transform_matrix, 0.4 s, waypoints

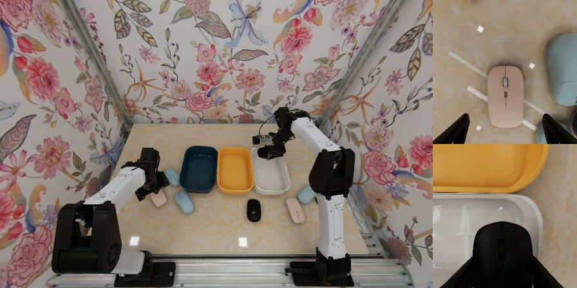R 475 -193 94, 8 25 -96, 100 -1 8, 59. L 296 326 70, 21 14 -97, 56 -83 0, 82. Camera -53 62 793, 64 -1 -77, 0 -100 0
right matrix: -0.012 0.997 0.082 0.475 0.968 -0.009 0.251 -0.193 0.251 0.082 -0.965 0.094; gripper: 0.059
left matrix: 0.802 0.560 0.208 0.296 0.541 -0.828 0.144 0.326 0.254 -0.003 -0.967 0.070; gripper: 0.082

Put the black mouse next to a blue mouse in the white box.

right matrix: -0.009 0.994 0.106 0.480 0.969 -0.017 0.247 -0.193 0.247 0.105 -0.963 0.032; gripper: 0.018
left matrix: 0.792 0.567 0.226 0.306 0.546 -0.824 0.155 0.327 0.274 0.001 -0.962 0.027; gripper: 0.081
